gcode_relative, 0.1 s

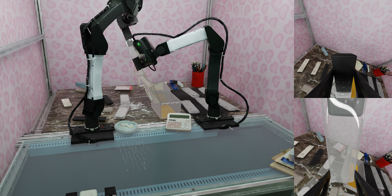R 277 25 260, 94 11 -32, 22 -93 31, 53. L 349 98 464, 93 11 -36, 21 -94 27, 45. Camera -1050 275 520, 92 -20 -32, -21 -98 0

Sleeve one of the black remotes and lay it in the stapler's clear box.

T1 G91 G1 X0.9 Y-1.2 Z0.2 A0.0 B0.0 C0.0 S12.5
T2 G91 G1 X-3.4 Y-3.3 Z-8.8 A0.0 B-0.3 C0.1 S0.0
